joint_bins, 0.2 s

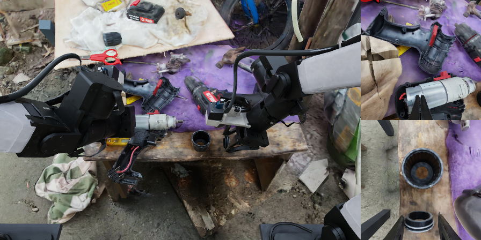R joints 17 95 44 -29 -28 -71, 246 -151 20, 1 51 -86, 100 0 1, 43. L joints -46 85 32 7 -17 -34, 285 89 66, 69 -27 -67, -17 -96 22, 0. Camera -84 -36 542, 60 0 -80, 0 -100 0

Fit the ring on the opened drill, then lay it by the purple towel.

128 128 128 127 128 128 119 128 128 128 129 127 128 0
